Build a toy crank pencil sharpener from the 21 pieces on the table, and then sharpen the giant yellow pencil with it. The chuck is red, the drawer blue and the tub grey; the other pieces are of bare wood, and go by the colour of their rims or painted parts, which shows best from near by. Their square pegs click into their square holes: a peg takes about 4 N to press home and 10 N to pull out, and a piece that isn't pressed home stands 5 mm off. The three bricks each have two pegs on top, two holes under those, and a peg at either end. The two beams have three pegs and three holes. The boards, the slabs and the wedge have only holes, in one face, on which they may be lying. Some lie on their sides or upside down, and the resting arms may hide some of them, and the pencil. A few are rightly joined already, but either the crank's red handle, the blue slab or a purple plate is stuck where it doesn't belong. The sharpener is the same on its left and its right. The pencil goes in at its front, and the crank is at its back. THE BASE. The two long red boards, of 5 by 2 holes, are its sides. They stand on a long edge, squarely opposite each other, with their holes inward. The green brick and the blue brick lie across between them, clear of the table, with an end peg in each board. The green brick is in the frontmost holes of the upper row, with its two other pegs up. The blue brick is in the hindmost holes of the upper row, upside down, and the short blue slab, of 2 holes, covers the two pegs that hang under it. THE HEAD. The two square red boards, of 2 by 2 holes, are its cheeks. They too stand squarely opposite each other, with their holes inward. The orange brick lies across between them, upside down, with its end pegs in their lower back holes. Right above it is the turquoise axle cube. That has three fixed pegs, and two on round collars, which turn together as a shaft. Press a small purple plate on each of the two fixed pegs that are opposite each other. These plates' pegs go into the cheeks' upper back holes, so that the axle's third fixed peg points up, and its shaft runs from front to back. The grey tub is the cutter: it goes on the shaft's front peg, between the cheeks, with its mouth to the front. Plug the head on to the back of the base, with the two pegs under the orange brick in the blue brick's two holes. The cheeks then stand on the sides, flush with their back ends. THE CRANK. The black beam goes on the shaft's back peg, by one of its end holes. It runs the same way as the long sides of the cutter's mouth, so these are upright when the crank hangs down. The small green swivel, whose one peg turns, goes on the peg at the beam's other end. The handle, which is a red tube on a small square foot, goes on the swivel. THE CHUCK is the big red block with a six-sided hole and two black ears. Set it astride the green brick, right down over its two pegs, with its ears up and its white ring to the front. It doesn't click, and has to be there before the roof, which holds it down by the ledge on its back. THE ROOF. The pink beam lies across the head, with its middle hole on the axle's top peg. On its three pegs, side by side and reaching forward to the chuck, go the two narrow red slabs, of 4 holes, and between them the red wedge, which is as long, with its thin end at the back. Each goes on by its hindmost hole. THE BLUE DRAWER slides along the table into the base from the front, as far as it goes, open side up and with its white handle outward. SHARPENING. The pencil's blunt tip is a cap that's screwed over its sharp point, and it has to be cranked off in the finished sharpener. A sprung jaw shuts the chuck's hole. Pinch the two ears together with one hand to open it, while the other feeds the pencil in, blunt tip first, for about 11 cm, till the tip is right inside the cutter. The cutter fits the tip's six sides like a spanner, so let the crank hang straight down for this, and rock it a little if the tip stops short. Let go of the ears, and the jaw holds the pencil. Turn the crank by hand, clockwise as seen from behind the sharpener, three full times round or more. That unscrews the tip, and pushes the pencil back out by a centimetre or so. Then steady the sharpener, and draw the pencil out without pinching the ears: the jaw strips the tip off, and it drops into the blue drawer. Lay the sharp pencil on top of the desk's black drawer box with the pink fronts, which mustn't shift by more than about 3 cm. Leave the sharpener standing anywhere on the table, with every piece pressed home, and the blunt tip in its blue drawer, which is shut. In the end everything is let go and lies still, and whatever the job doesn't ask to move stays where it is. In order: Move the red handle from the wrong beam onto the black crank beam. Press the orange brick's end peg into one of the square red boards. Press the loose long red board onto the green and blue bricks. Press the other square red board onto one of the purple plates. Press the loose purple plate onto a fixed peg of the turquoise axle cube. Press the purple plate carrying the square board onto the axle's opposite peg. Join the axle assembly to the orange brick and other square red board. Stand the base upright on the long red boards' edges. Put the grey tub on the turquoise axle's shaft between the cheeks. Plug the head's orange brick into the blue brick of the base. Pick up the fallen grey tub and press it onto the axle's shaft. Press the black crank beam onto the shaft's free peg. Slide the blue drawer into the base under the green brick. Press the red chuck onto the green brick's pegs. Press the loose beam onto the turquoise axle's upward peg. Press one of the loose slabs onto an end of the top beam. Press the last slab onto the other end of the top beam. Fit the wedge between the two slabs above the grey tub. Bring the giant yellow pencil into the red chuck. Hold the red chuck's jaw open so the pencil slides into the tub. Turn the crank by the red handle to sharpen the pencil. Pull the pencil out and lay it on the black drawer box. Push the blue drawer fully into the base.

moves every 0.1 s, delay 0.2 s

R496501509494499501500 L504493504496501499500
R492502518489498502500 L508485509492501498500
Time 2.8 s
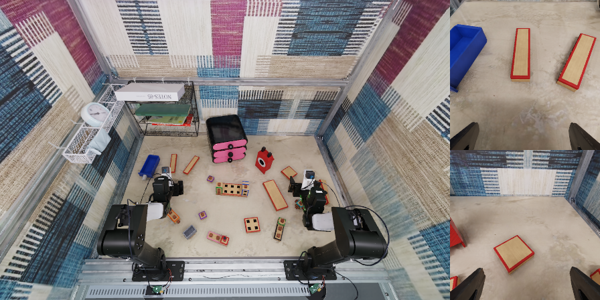C551 R598702367509530595600497492090 L432716372492556583600499510089

R488497524484498503500 L511472510489502498500
R483494523480498504500 L514462508487502497500
R482495512476498504500 L514462495484502497500
R483499502473499504500 L514467484480502497500
R485498489471500503500 L513469471478501497500
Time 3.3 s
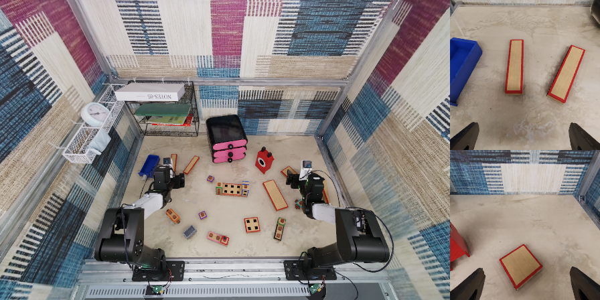C551 R595698376505541591600499495090 L435707378495562578600499508089

R485495481470500502500 L513466463478501497500
R486487471470500501500 L512461454478501498500
R488481464471501501500 L510458447479501498500
R490478452471501500500 L508457439479501498500
R492476443470501499500 L506459432478501498500
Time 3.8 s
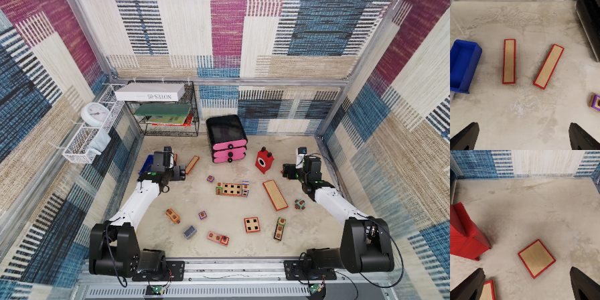C551 R588690378500564577600502498090 L440689372498576565600498505089

R495473432470501498500 L505467435480501499500
R498470425470501497500 L504475441482501499500
R501475426473501496500 L502486451485500499500
R504480429476501496500 L501490461488500499500
R506490441480501496500 L501493474493499499500
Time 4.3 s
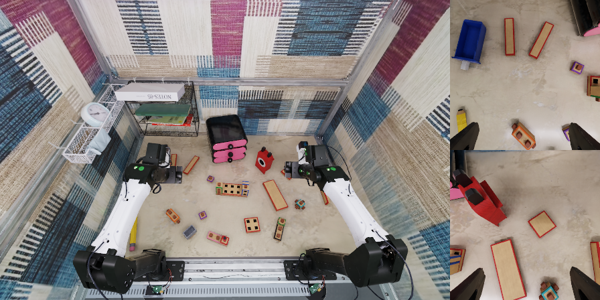C551 R582674362498582557600503499090 L442673354499586550600499504089

R506494452484501497500 L501494483496500499500
R505497468489501497500 L501495490
R504498479493501498500 L501494493
R503497487496501498500 L501493495
R502496491 L501492496
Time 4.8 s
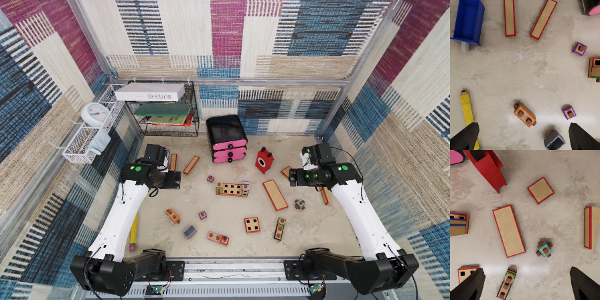C551 R582670347499591541600501499090 L441673347498591542600500504089

R502495494 L501492497
R502494495 L501492497
R502494496 L501492497
R502494496 L501492497
R502494496 L501492497
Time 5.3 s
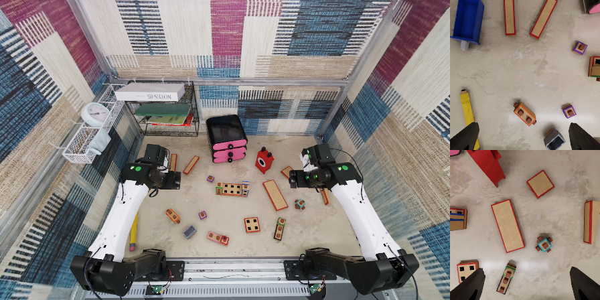C551 R583671345500592538600501499090 L441673346498591542600500504089

R502494496 L501492497
R502494496 L501493497
R501495497 L501496498
R501497497 L501498499
R501499498
R501499498
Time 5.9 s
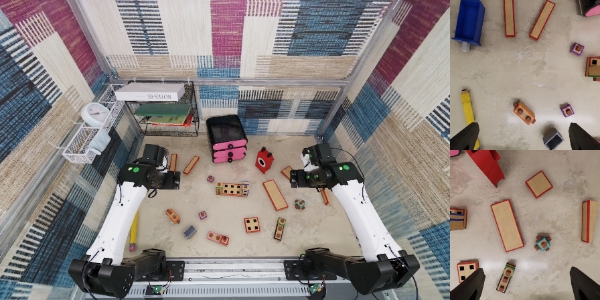C551 R583669345501592538600500498090 L442671346499590543600499504089

hold
hold
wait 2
R485503501499494500464
R470508502496488500464
R447515501493479499480
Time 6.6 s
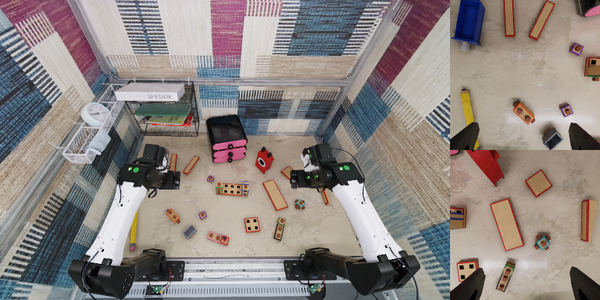C551 R583669345501593538600499499082 L442671345499590543600499504089

R433523500489474498500
R425528493487471496500
R424529487487471496500
R427528477488471495500
R430528471489471495500
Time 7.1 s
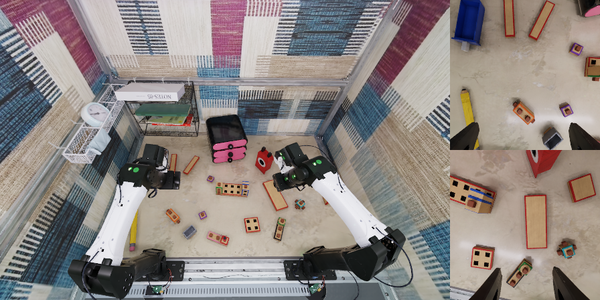C551 R559675345493596528596498529054 L442671345499590543600499504089

R433529463489472494500
R436530459489472493500
R441532453490472492500
R445532448490473492500
R451535443490473491500
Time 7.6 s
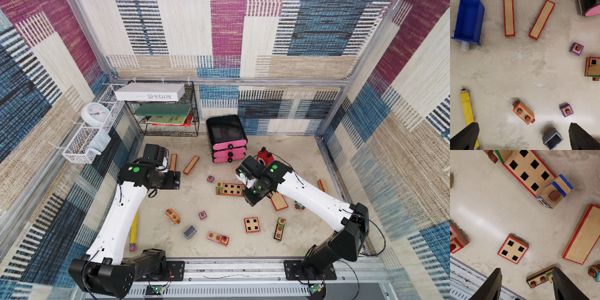C551 R529685333493599514577497564054 L442671346499590543600499504089

R454536440491473491500
R463537442492476491500
R469536445493478492500
R480535459494484494500
R487535471495488495500
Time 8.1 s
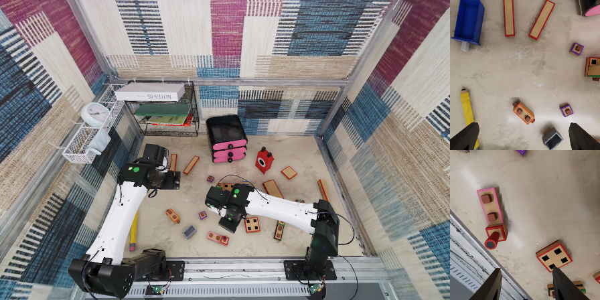C551 R508697311501600503549497587054 L442671346499590543600499504089

R494534484495493496500
R501536491496496495500
R504529494496497496500
R504521494497498496500
R503515495497498497500
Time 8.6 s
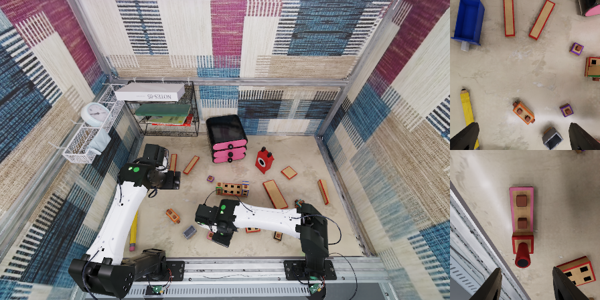C551 R502706303503600500538498592054 L442671346499590543600499504089

R503513495497498497500
R504509496498499497500
R504504497499499497500
R504504497498499497500
R504505496498499497500
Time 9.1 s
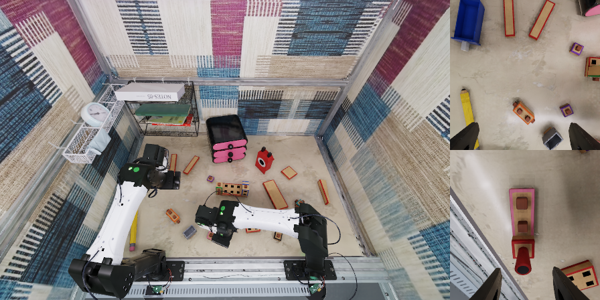C551 R502707303503600501538498593054 L442671346499590543600499504089

R504505496498499497500
R504505496498499497500
R504505496498499497500
R504505496498499497500
R504505496498499498500
R504505497498499498500
R503504498
R503504498
R503504498
R503504498
R503504498
R503504498
R503504499
R503504499
R502504499
R503504499
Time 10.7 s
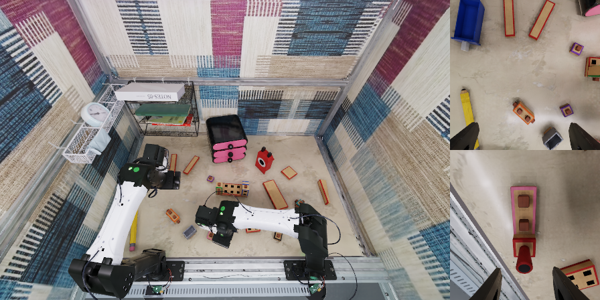C551 R502707302503600500537499593054 L442671346499590543600499504089

R503504499
R503504499
R502512499
R502519499499499499500
R501525499
R498527500
R494524501
R493522502501500503500
R492517502501500503500
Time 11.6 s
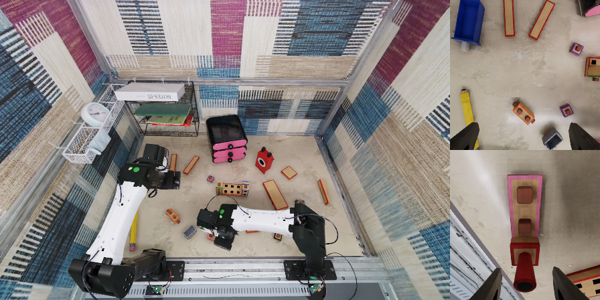C551 R504715301507600498536499593054 L442671346499590543600499504089

R493514502501500503500
R494509502
R496506502
R496504501
R497503501
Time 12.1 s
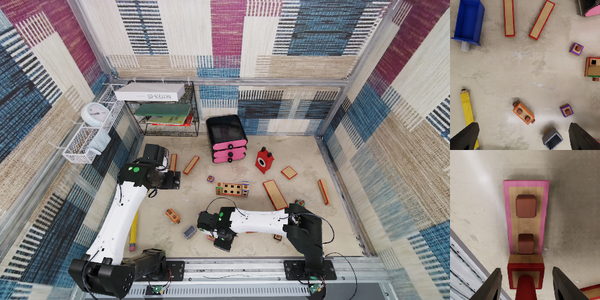C551 R503720301506600499536499593054 L442671346499590543600499504089

R498503501
R498503501
R498503501
R498503501
R498503501
R498503501
R499503501
R500502501
hold
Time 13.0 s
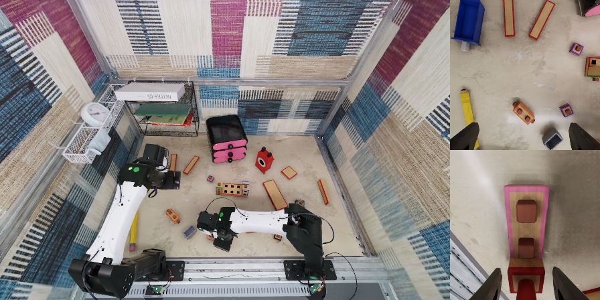C551 R503720302504600499536499593054 L442671346499590543600499504089

hold
R500500501500500500460
R500500500500500500460
R500500501500500500465
R500500501500500500471
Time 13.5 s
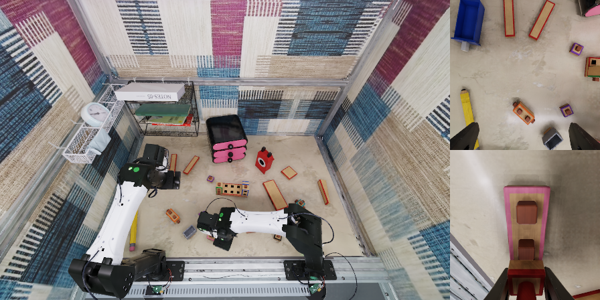C551 R503720302504600499536499593036 L442671346499590543600499504089

R500500501500500500471
R500500501500500500471
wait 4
R500490501
R499479501
R492473509504508506490
R485468517508515512490
R477465532514529523490
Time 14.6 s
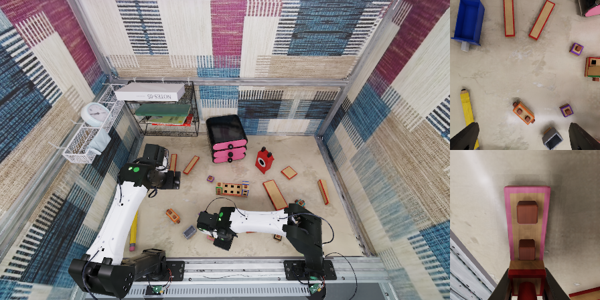C551 R502719302505600499536499593030 L442671346499590543600499504089

R467458545519540534490
R464452555520549543490
R461447560519554549490
R464442561516555555490 L511504506500500493464
R467437561514556559490 L522507512500501487464
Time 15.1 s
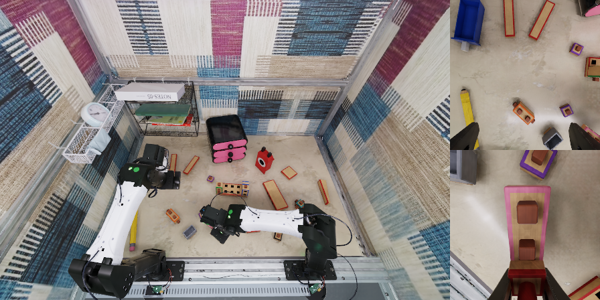C551 R498711311483597517566499575031 L442671346499590543600499504089

R476432559510554564490 L543512522500503474480
R482426557508553568490 L561515528499504464500
R495423553506550572490 L572514528497506457500
R503420549505548575490 L578509525495507453500
R516419543503544577490 L577501520494509451500
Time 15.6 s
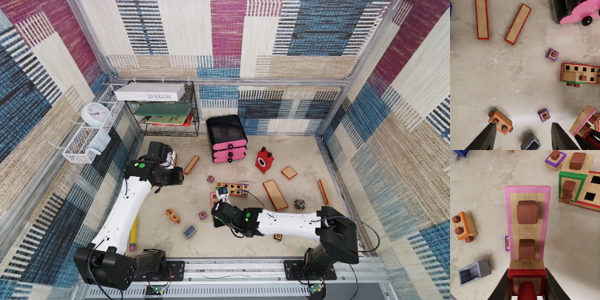C551 R495701328454573551589538527031 L453675352521589541597476502054

R526417538502541579490 L575495514492510451500
R532420531502535574490 L570490507490513451500
R534422525503530569490 L566486501489515452500
R532430518503523559490 L559483494487517453500
R531438513504518551490 L554481489485519454500
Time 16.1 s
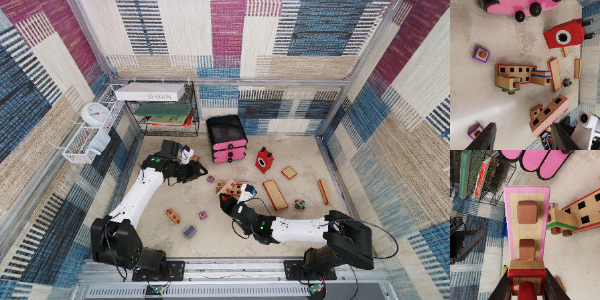C551 R503689338447533578545589493031 L480679358568568527571429500054

R528447510504514541490 L545480484485521458500
R525454508503511534490 L538481480485522462500
R521460506503509528490 L531485480488518471500
R519464504503508524490 L528488482491514478500
R515470503503506519490 L523492487495509486500
